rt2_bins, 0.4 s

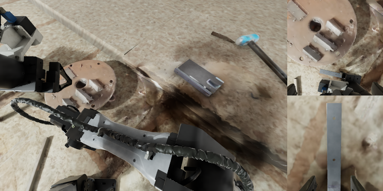R 182 235 37, 7 31 -95, 97 -24 -1, 46. L 268 271 297, 45 -2 -89, -2 -100 1, 93. Camera 93 26 538, 49 1 -87, 1 -100 -1

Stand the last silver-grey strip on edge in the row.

0 128 128 118 128 128 128 129 128 128 128 128 128 128 0
